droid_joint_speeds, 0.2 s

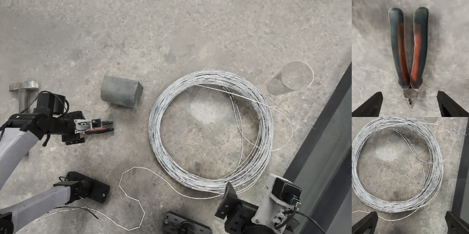R joints -14 76 100 -85 -5 -11, 270 -278 327, 49 -2 -87, -2 -100 0, 92. L joints 19 87 55 -57 1 80, 233 318 66, 0 0 -100, -87 -50 0, 77. Camera 340 -90 727, 11 9 -99, 35 -94 -4

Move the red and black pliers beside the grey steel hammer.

[0.00, 0.00, 0.00, 0.00, 0.00, 0.00, 0.00, -0.01, 0.14, -0.18, 0.30, 0.00, -0.01, 0.15]
